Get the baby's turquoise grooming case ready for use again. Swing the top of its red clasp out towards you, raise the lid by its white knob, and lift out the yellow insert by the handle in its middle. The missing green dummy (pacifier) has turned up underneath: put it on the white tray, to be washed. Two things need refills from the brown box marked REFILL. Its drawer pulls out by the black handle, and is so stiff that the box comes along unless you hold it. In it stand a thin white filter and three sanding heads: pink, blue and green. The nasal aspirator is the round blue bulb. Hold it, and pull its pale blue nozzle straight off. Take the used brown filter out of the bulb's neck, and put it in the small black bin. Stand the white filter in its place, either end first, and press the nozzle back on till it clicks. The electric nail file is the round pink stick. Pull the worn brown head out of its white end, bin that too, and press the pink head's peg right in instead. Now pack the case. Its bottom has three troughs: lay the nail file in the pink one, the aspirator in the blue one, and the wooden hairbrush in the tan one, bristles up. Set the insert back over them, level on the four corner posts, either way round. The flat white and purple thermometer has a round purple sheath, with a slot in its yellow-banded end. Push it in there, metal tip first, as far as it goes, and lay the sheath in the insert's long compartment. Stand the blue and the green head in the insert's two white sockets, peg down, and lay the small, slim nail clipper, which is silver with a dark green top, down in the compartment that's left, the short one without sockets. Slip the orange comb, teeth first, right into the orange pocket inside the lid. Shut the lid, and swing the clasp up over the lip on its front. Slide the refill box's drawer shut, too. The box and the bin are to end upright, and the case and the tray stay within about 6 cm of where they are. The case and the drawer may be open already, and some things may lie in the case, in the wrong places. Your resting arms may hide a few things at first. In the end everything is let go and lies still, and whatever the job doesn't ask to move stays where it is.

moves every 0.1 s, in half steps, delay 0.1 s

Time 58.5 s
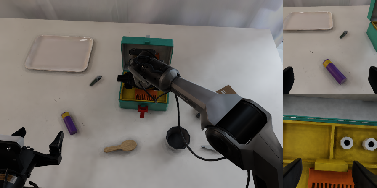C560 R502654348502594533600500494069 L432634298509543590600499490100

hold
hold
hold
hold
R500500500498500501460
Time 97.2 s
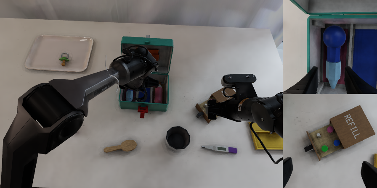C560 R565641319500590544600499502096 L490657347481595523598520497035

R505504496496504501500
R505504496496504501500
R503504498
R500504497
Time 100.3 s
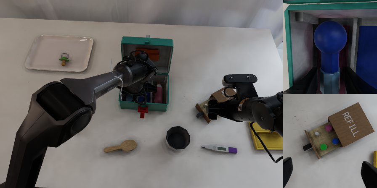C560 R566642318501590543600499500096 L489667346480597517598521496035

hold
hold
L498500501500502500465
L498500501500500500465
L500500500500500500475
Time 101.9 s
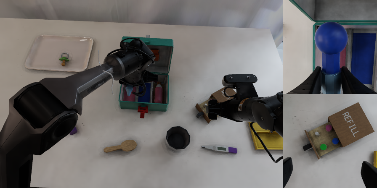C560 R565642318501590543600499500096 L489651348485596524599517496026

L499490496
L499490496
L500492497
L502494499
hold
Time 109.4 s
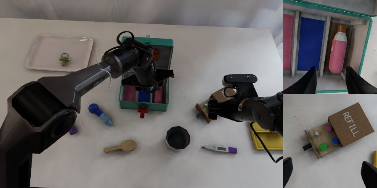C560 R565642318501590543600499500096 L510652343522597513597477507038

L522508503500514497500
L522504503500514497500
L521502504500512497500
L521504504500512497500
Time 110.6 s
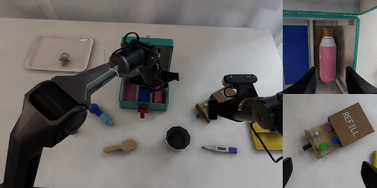C560 R565642318501590543600499500096 L515656345526596510597474495038

hold
hold
hold
hold
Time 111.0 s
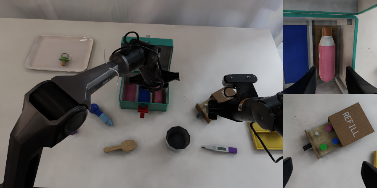C560 R565642318501590543600499500096 L515656345526596509596474494038

hold
L504518502
L505532504500502500500
L508540504
L508536504499502498500
L506532505
L505526504
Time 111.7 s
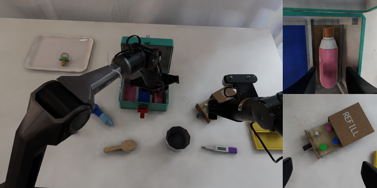C560 R565642318501590543600499500096 L516661344526596507597475493038

L505522506
L505522506
L504524505
L502524503
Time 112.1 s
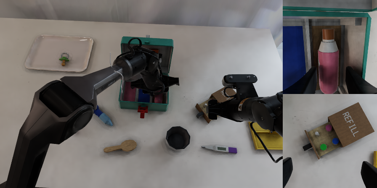C560 R565642318501590543600499500096 L517664345526596507596474493038

L502520503
L501514502
L501510502
L501508502
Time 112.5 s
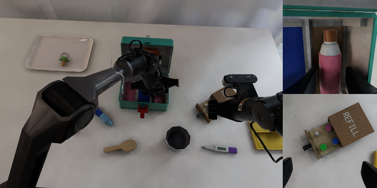C560 R565642318501590543600499500096 L517666345526596507596474493038

L501506502
L501506502
L501506502
hold
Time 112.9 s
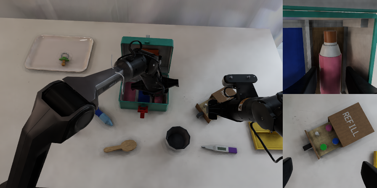C560 R565642318501590543600499500096 L517666345526596507596474493038

hold
hold
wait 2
L502502499500500500495
L502504499500500500495
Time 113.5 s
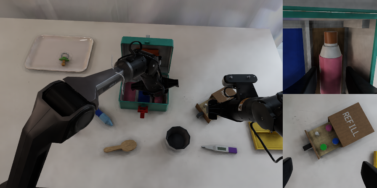C560 R565642318501590543600499500096 L517667345527596508596474493037

hold
hold
hold
hold
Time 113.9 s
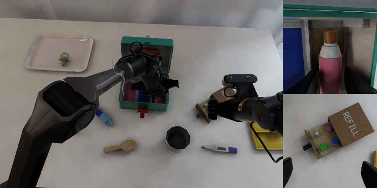C560 R565642318501590543600499500096 L517667345527596508596474493034

L500500500500500500466
L500500500500500500466
L500500500500500500472
L498500501500500500472
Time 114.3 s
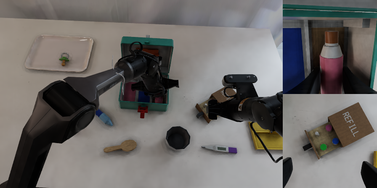C560 R565642318501590543600499500096 L517667345527596507596474493029

L498500501500500500472
L500470500
L499440498
L498404497
L498372501
L498396504
L495436504
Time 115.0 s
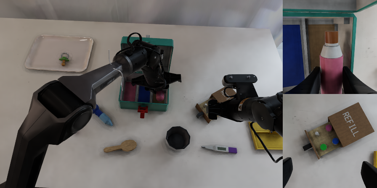C560 R565642318501590543600499500096 L518656345527596506596474493029

L493470500
L493484500
L493484500
L494484502
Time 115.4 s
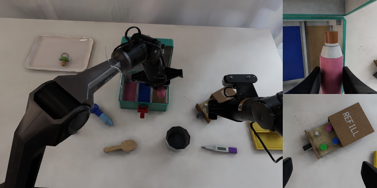C560 R565642318501590543600499500096 L518652345527596507596474493029

L495484504
L497486502
L500490503
L500494503
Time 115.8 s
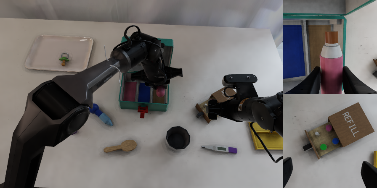C560 R565642318501590543600499500096 L517651345527596507596474493029

hold
hold
hold
hold
R500500500500500500460 L480498477511510502490
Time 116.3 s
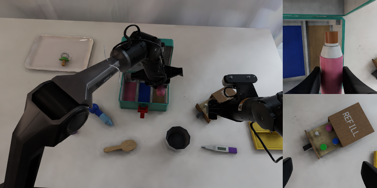C560 R565642318501590543600499500096 L517650345527596507596474493029

R500498500500500500460 L460494457520520503490
R500500500500500500460 L461496462521520502490
R500500500500500500471 L463494460526524501490
R500498500500500500484 L458494454528528501490
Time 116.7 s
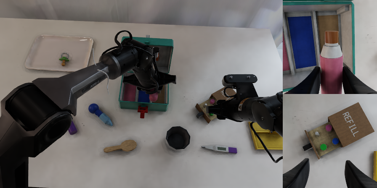C560 R565642318501590543600499500043 L510649339526596512596476485029

R500500500500500500495 L466496461526524501490
R472494493493506508500 L466494461526526501490
R444488485485510516500 L463494458526526501490
R436488481482512519500 L464494459526524501490
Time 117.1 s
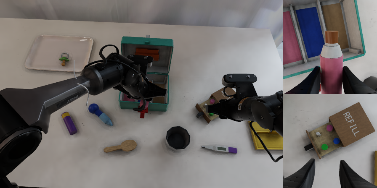C560 R564641318499591541600501498033 L503647331527594520593480470029

R428488477478514521500 L463494458526526501490
R422488473477516522500 L459494456527526500490
R429488476477514520500 L464494459526526501490
R426488475478516521500 L462494456526526501490
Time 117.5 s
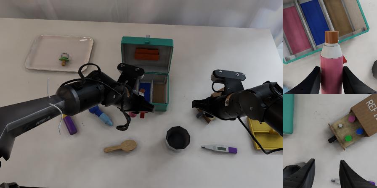C560 R551638315491594532599513490033 L495645323529591528588485456029

R424488475477516522500 L461492454527528502490
R429488476478514521500 L463492458526526501490
R426488475478514521500 L462492456526526501490
R424486475477516522500 L460492453527526502490
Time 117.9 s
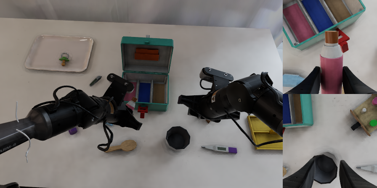C560 R539636312481596522595523480033 L488644315533588535582493443029

R429488476477514520500 L463494458524524502490
R426486475477514520500 L462494456526526501490
R422486473477514522500 L460492453526528501490
R429486476480514520500 L464492455524526502490
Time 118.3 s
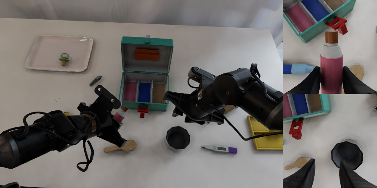C560 R527634309471595513590531469033 L480642307537583542574501433029

R426484475478514521500 L462492453524526502490
R422484476476516521500 L461492452527528502490
R428486477477514520500 L464494455524526502490
R426484475478514521500 L461494454525526504490
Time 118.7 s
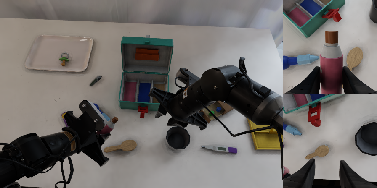C560 R514631306461592505583538458033 L473640299542578547564511424029

R424484475477514522500 L457492450525528504490
R429484478478512521500 L458498451521524504490
R426482478478514521500 L473506468512516506490
R426482478480514520500 L489508486504508502490
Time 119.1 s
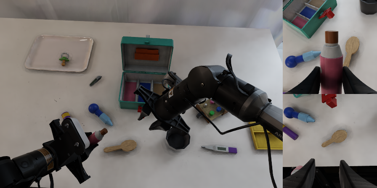C560 R502629302450587497574541447033 L466637292548570552553524419029

R428482481480514520500 L499506496
R452488489488510514500 L502506496
R460490493490510513500 L502506499
R462490493491508512500 L502506499
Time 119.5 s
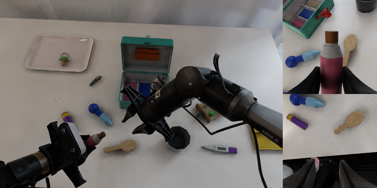C560 R492627299442581492567542439033 L465637290550570552550525417029

R462490493491508512500
R468492494493506510500
R474494495493506508500
R478494497495506506500
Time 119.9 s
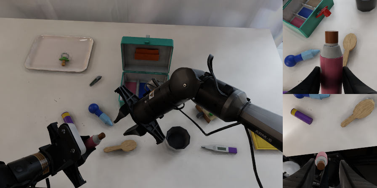C560 R487626298437577491562542434033 L465637290550570551550525417029

R479494496495506506500
R480494497496504505500
R480494497496504505500
R483494498496504505500
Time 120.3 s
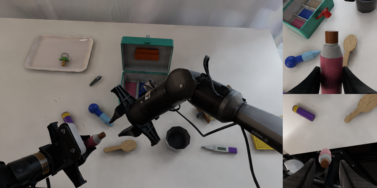C560 R484625297435576490560542432033 L465637290550569552550525417029

R490496500
R493498500
R496498501
hold
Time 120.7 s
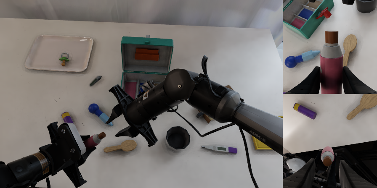C560 R482625297434574490558542430033 L465637290550569552550525417029

hold
R484508495
R473514488502502499500
R469516486
R477514490
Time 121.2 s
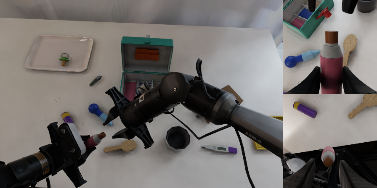C560 R479626295434574490558543430033 L465637290550569552551525417029

R484514495
R486512498
R486512498
R488512497
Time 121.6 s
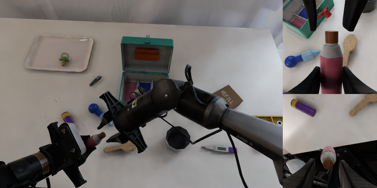C560 R476628294434574491557542430033 L465637290550570552551525417029

R488510497
R488510497
R492508499
R496504501
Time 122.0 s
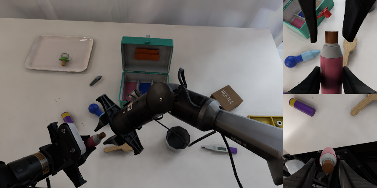C560 R474630293434575491558542430033 L465637290550570552551525417029

hold
hold
hold
R500500500502500499468
R500500500502500499468
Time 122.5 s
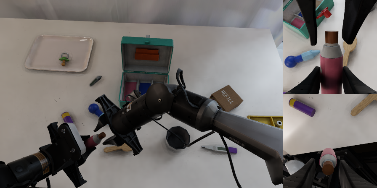C560 R474630293434575491558542430025 L465637290550570552551525417029

R500500500502500499484
R500500500502500499487
R500500500502500499487
R500498500501500502487
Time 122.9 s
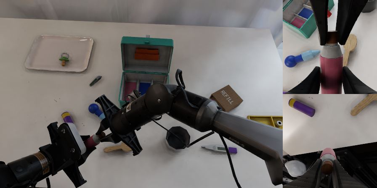C560 R474630293435575491558542430014 L465637290550570552551525418029

R511490504
R524482509
R544466515
R564452519
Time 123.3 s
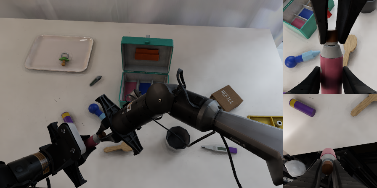C560 R475629294434575491558543430014 L465637291550569552551525418029

R551462512
R531482502
R516498495
R511500494
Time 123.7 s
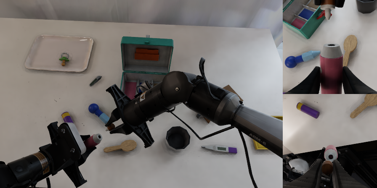C560 R480624296433574492557543430014 L466637291550569552551525418029

R510500497
R510500497
R509500498
R508502497
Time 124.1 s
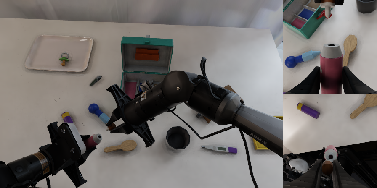C560 R481623296433574492557544430014 L466637291550569552551525418029

R505502496
hold
hold
R518512501508488491490
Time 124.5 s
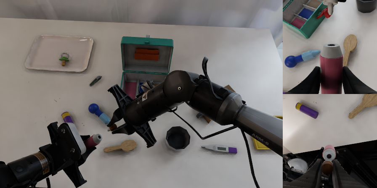C560 R482623296434574492557543430014 L465637290550569552551525418029

R538522504518478484490
R552528506524470479490
R555530506526468478490
R555530506526466478490
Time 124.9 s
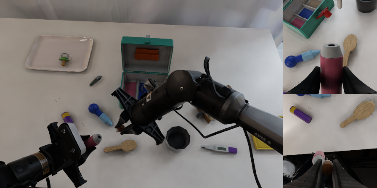C560 R488626297441580492569544442014 L465637290550569552551525418029

R556530505526466475490
R558530507526466475490
R558530507528466477490
R556530508526466478490
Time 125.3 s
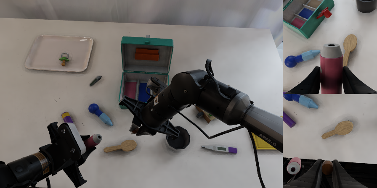C560 R497631297454589493584540463014 L465637290550569552551525418029

R556530508526466478490
R556530511526466478490
R556530511528466477490
R555530514529466478490
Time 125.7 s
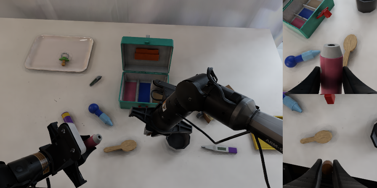C560 R507636298467594498594532486014 L465637290550569552551525418029

R554528515530466480490
R551526514530466480490
R548526514530466480490
R528516511520476487490
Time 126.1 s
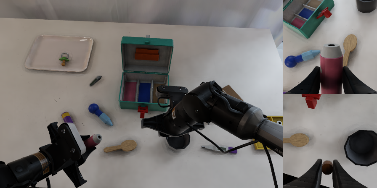C560 R517641299479598506598520508014 L465637290550569552551525418029

R526514511519478488490
R524514509518478491490
R524516509520478490490
R513510508515484494490
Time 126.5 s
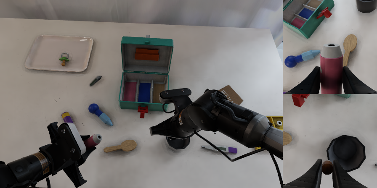C560 R523644300486598513597511522014 L465637290550569552551525418029

R509508508514488495490
R508506507512488496490
R508506507511488494490
R508506507511488494490
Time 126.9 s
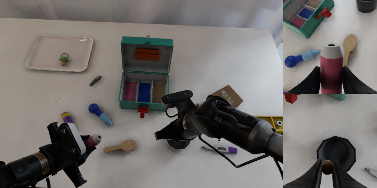C560 R527645301489598518596505529014 L465637290550569552551525418029

R506506505509488496490
R506506505510486497490
R504506505509488498490
R499502506507492500490
